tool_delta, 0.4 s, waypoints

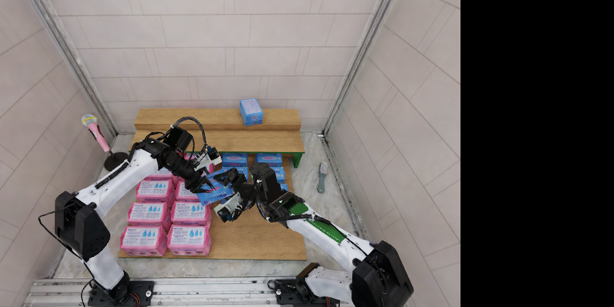R -31 646 383, -80 42 42, 33 90 -28, 92. L -71 644 394, 71 69 -10, -20 33 92, 57. Camera 860, -1 77 64, 100 1 0

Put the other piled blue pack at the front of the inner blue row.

R506498498500504502501 L497495500501498500459
